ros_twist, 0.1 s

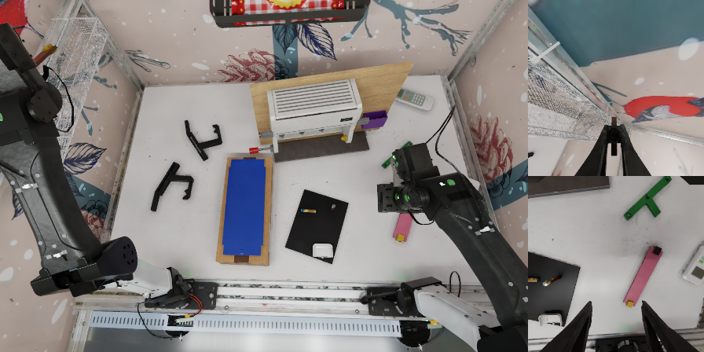R 243 -266 123, 27 -4 -96, -1 -100 4, 62. L 341 530 465, 42 83 -36, 29 26 92, 16. Camera 0 5 853, 39 8 -92, 3 -100 -8

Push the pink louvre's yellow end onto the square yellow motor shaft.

right_twist: {linear: {x: -0.007, y: -0.100, z: -0.026}, angular: {x: 0.12, y: 0.33, z: -0.63}}
right_gripper: {position: 0.062}
left_twist: {linear: {x: 0.000, y: 0.000, z: 0.000}, angular: {x: 0.00, y: 0.00, z: 0.00}}
left_gripper: {position: 0.009}
